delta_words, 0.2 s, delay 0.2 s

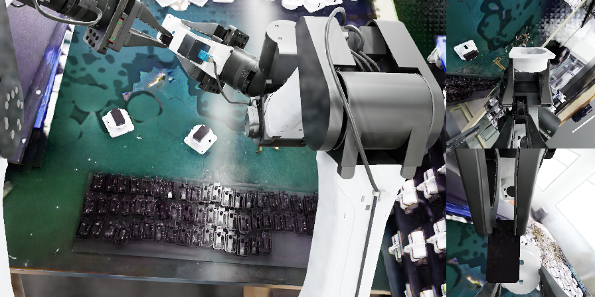R 7 527 494, -80 12 59, 38 -66 64, 41. L -25 481 447, 81 58 11, 39 -66 65, 15. Camera 699, 12 86 49, 99 -13 0

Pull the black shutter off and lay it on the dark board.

R right 0 close 7 L left 2 up 15 near 1 tipaway 1 close 15
